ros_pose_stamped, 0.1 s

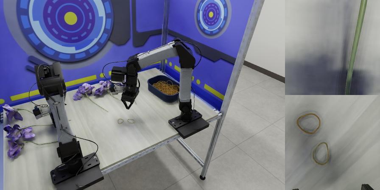R 174 -49 111, 6 7 -100, 69 -72 -1, 60. L 324 333 27, -8 38 -92, 100 5 -7, 43. Camera -581 316 765, 70 -41 -58, -51 -86 0
right_pose: {position: {x: 0.1745, y: -0.0486, z: 0.1110}, orientation: {x: -0.927, y: -0.372, z: -0.043, w: 0.023}}
right_gripper: {position: 0.0602}
left_pose: {position: {x: 0.3238, y: 0.3331, z: 0.0274}, orientation: {x: -0.680, y: -0.707, z: -0.110, w: 0.162}}
left_gripper: {position: 0.0433}

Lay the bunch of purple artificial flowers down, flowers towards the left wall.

right_pose: {position: {x: 0.2065, y: -0.0496, z: 0.1808}, orientation: {x: -0.953, y: -0.272, z: -0.132, w: 0.019}}
right_gripper: {position: 0.0604}
left_pose: {position: {x: 0.3328, y: 0.3293, z: 0.0922}, orientation: {x: -0.698, y: -0.687, z: -0.140, w: 0.146}}
left_gripper: {position: 0.0597}
